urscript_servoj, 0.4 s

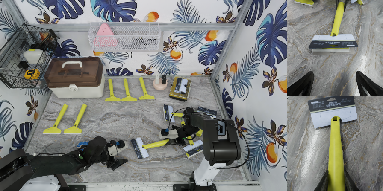R joints 0 98 48 -48 -42 -102, 235 -191 27, -10 67 -74, 99 16 1, 27. L joints -50 75 16 20 15 11, 169 37 39, 29 -74 -61, -93 -37 2, 77. Camera -128 -61 883, 62 -1 -78, -1 -100 0
servoj([0.0019, 1.7090, 0.8430, -0.8299, -0.7250, -1.7856]) # right
rq_move(181) # right
servoj([-0.8713, 1.3040, 0.2737, 0.3552, 0.2594, 0.1880]) # left
rq_move(41) # left

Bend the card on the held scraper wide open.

servoj([0.0032, 1.7090, 0.8431, -0.8300, -0.7211, -1.7856]) # right
rq_move(255) # right
servoj([-0.9357, 1.6039, 0.3862, 0.5811, 0.1905, 0.1403]) # left
rq_move(38) # left
